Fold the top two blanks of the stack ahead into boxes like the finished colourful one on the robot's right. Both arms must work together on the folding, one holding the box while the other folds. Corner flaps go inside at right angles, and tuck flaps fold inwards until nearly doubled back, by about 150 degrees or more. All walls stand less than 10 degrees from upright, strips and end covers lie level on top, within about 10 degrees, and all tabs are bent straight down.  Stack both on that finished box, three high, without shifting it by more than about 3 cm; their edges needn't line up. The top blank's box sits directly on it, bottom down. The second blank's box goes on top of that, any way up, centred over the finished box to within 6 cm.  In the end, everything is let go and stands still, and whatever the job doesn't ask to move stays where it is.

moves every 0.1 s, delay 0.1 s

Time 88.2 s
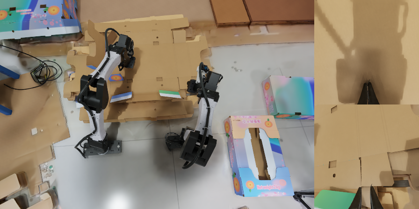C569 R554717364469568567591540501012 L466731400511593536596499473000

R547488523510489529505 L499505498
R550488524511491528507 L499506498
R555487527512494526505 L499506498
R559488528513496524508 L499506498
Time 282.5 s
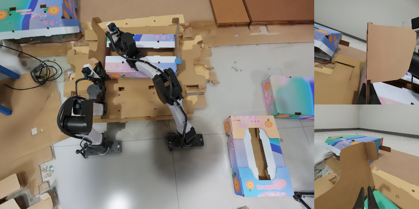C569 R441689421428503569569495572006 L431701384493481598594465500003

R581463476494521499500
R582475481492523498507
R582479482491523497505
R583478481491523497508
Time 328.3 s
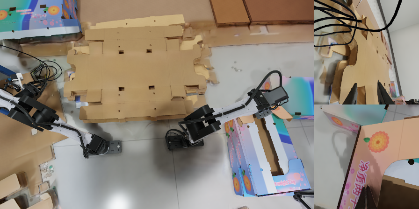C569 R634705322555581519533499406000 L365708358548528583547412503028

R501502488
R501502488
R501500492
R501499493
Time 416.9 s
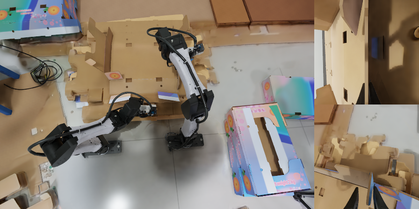C569 R544686378556574537527526407020 L489729345539554575502581441003

R511501498493497489500 L497500502
R510501498494497489500 L496500502500497500497
R506500498495497491500 L496500502500497500498
R502498497496498493500 L496499502500497500498
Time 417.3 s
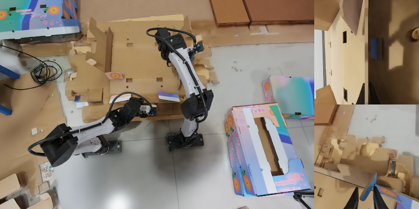C569 R545686378559573536529523407020 L489729344540554574501581441003

R497498496497499495500 L496500502
R496497499 L496499502
R498496501 L496499502
R501495501 L497499502
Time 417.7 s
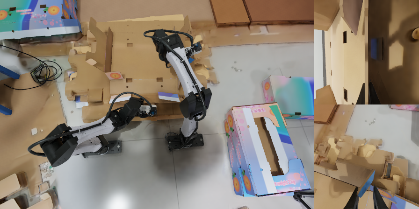C569 R544686377562571534532516407020 L489729344540554574501581441003

R501496500 L497499502
R501496500 L497499502
R501497500 L498499502
R501497501 L498499502
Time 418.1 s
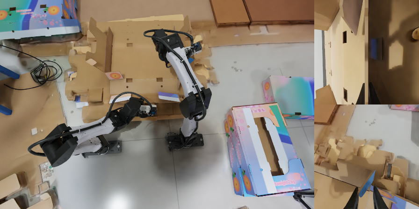C569 R544685377562571534532517407020 L489729344540554574501580441003

R500499500 L498500502
L498499502
L498500502
L498500502
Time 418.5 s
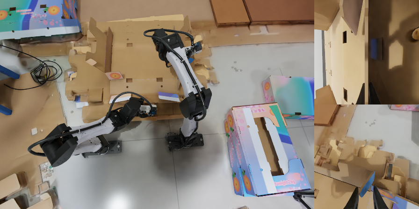C569 R544685377562570535531518407020 L489729344540554574501580441003

L498500501
L498500501
L498500501
hold
hold
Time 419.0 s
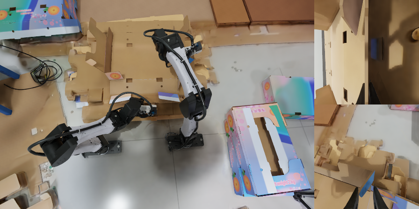C569 R544685377562570535531518407020 L489729344539554574501580441003

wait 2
R501500497
R501500494
R501501494
R501501492
R502499489
R502497490
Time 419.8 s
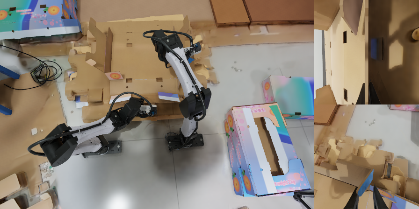C569 R544686376562570534532517407020 L489729344539554574502580441003

R503495491
R504494492
R503494495
R503495499
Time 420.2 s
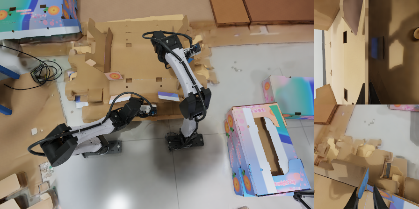C569 R543686375563570534532516407020 L489729344539554575502580441003

R503495499
R503495498
R503495498
R503495498
R503495498
R503495498
R503495498
R502495498
R502495498
R501496499
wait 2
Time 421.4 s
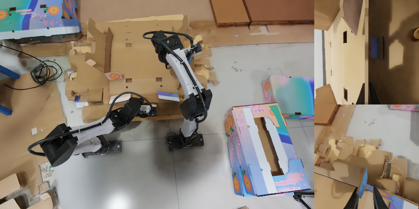C569 R544685375562570535532518407020 L489729344539554575502580441003

hold
R494493500505495501500
R488486499509491502500
R485482495509490502500
R482483492506490500500
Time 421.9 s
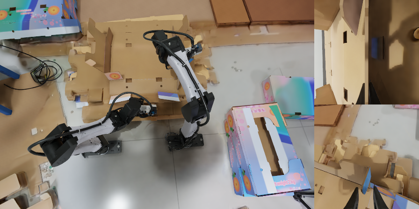C569 R542681375558569543535526410020 L489729344539554575502580441003

R487496490501483495500
R492505488497476491500
R499510481493471487500
R499510480491468485500
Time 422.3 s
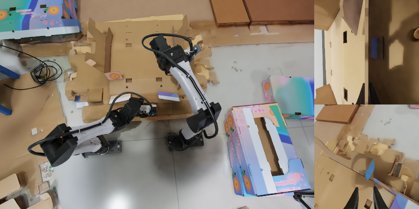C569 R539678371550565557550532419020 L489729344539554575502581441003

R497514481489465484494
R494518482488464483494
R494521482487463482494
R494522482488463483500
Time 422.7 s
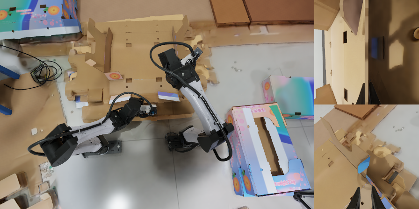C569 R540678364538560570576523439014 L489729344539554575502581441003

R495525482488462483500
R497528482488462484500
R504537481489462485495
R508545480490461487495
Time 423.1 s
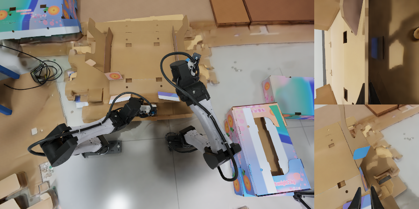C569 R542682357522560577594509466010 L489729344539554575502581441003

R515557480491463490492
R518564482492464493495
R502549490493469497500
R483529499495472500500
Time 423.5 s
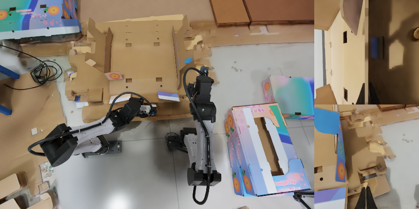C569 R557697349515563576599497483000 L489729344539554575502581441003

R475510505499478502500
R482508504500487502500
R488508503499492503500
R491509503499494503500
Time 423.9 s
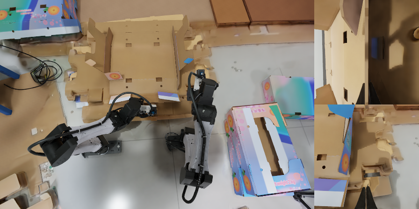C569 R553699349502563577600496501000 L489729344539554575502581441003

R493508502498496503500
R496506502498498502500
R499504501
R500503501
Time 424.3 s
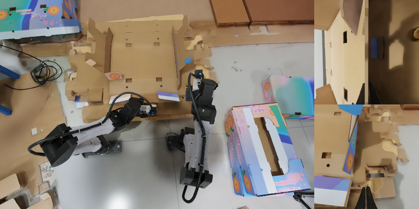C569 R551701349497564577600498506000 L489729344539554575502581441003

hold
hold
hold
hold
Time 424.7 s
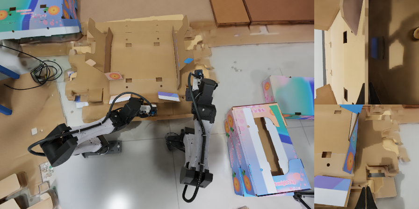C569 R551702349497565576600498506000 L489729344539554575502581441003

hold
R497509511
R494518521
R492529525
R492532525497503501500
R493530525498504501500
